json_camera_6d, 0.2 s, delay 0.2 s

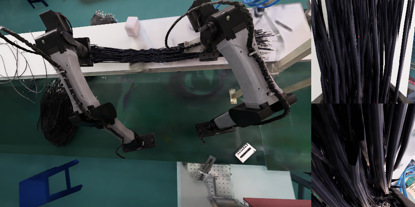R 221 -232 520, 35 -23 91, -5 -97 -23, 71. L -317 -232 592, -14 -23 96, -3 -97 -23, 74. Camera 942, -14 -24 -96
{"right": {"position": [0.221, -0.232, 0.520], "rotation": [-0.934, -0.036, 0.356, -0.049, -0.972, -0.228], "gripper": 0.071}, "left": {"position": [-0.317, -0.232, 0.592], "rotation": [-0.990, 0.062, -0.129, -0.031, -0.972, -0.235], "gripper": 0.074}}

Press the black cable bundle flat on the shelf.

{"right": {"position": [0.213, -0.237, 0.521], "rotation": [-0.948, -0.040, 0.317, -0.041, -0.969, -0.245], "gripper": 0.030}, "left": {"position": [-0.323, -0.241, 0.600], "rotation": [-0.989, 0.066, -0.135, -0.031, -0.968, -0.248], "gripper": 0.034}}
